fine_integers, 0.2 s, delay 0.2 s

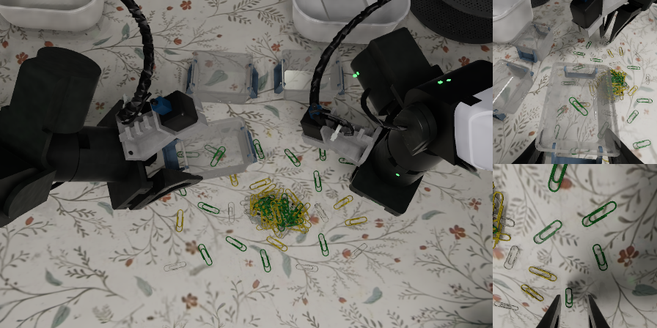R 235 -188 25, 5 5 -100, 86 -50 1, 25. L 251 40 74, 21 -78 -59, -96 -27 1, 56. Camera 3 3 704, 36 -5 -93, -1 -100 5
23541,-18807,2542,-27015,-15551,-1038,2498,25059,4039,7384,19095,-14440,9574,5567

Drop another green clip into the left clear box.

22273,-20051,1156,-27198,-15652,167,2606,25065,4039,7391,19096,-14447,9588,1422
